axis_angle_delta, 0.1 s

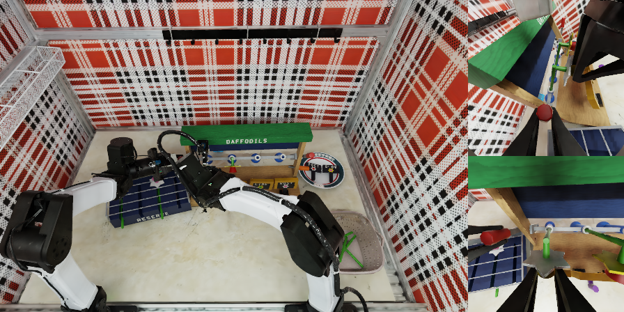R 381 27 181, 78 10 -62, 8 -100 -6, 24. L 425 109 192, 46 -85 -26, -77 -23 -60, 19. Camera -130 -72 877, 64 1 -77, 0 -100 -1

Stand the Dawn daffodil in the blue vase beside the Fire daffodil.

right gripper: 4.0
left position: 0.0 0.0 0.0; gripper: 0.0
